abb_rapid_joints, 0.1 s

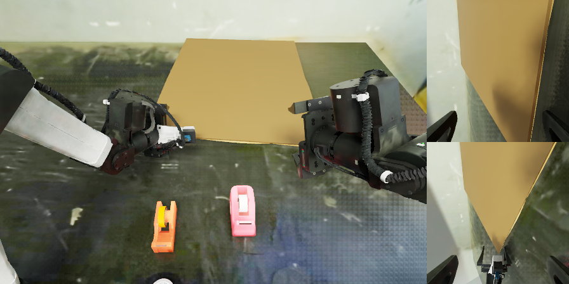R joints 30 65 37 -6 10 97, 320 -160 158, 79 25 -56, -53 -17 -83, 94. L joints -22 111 45 38 -3 80, 455 140 50, 84 -27 -46, -48 0 -88, 93. Camera -42 -2 515, 68 2 -73, 2 -100 -1
T_ROB_R: MoveAbsJ [30.1,65.5,37.5,-6.4,10.5,96.9], vmax, fine, tool0;
T_ROB_R: g_MoveTo 94.0;
T_ROB_L: MoveAbsJ [-21.6,111.3,45.5,38.2,-3.1,79.6], vmax, fine, tool0;
T_ROB_L: g_MoveTo 93.1;

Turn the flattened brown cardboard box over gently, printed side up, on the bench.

T_ROB_L: MoveAbsJ [-20.8,115.4,53.4,36.6,-4.7,82.6], vmax, fine, tool0;
T_ROB_L: g_MoveTo 94.0;
